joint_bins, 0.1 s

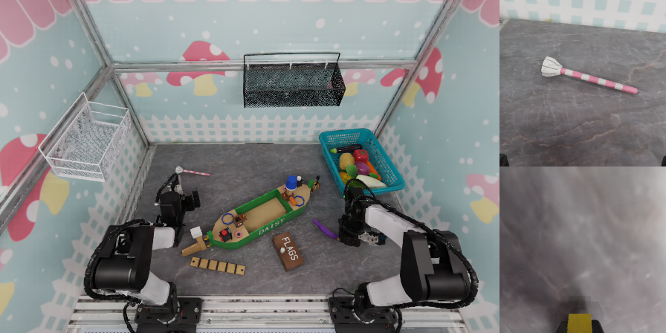R joints 1 85 43 -44 -1 109, 230 -297 27, 6 1 -100, -95 30 -5, 12. L joints -2 88 23 44 -5 -4, 392 310 100, 92 7 -38, 10 -99 4, 93. Camera -118 47 886, 63 0 -78, 0 -100 0

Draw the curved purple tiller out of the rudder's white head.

128 129 127 130 128 127 0 128 128 128 128 128 128 255
